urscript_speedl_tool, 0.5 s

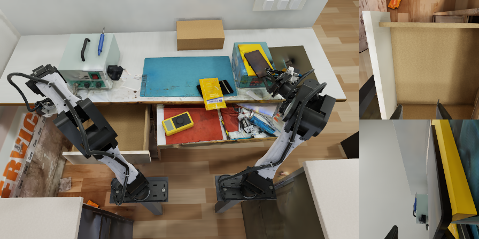R 350 705 606, -62 -1 78, 1 100 2, 41. L -404 721 401, -6 100 -1, -3 1 100, 33. Camera 871, -2 87 48, 100 2 0

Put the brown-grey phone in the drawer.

speedl(in_tool([-0.001, -0.001, 0.000, 0.00, 0.01, 0.00]), a=5) # right
rq_move(152) # right
speedl(in_tool([0.000, 0.000, 0.000, 0.00, 0.00, 0.00]), a=5) # left
rq_move(167) # left
